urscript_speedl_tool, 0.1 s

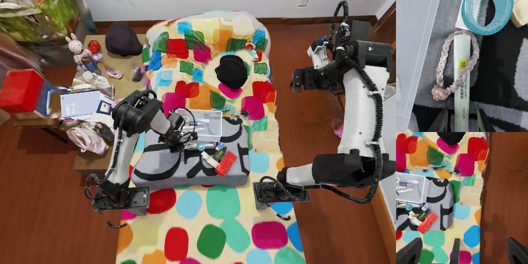R 354 522 462, -3 88 47, 100 0 6, 94. L -89 977 446, 29 96 6, 23 -1 -97, 32. Camera 996, 0 88 48, 100 0 0

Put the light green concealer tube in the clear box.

speedl(in_tool([0.000, 0.000, 0.000, 0.00, 0.00, 0.00]), a=5) # right
rq_move(0) # right
speedl(in_tool([0.000, 0.000, 0.000, 0.00, 0.00, 0.00]), a=5) # left
rq_move(169) # left
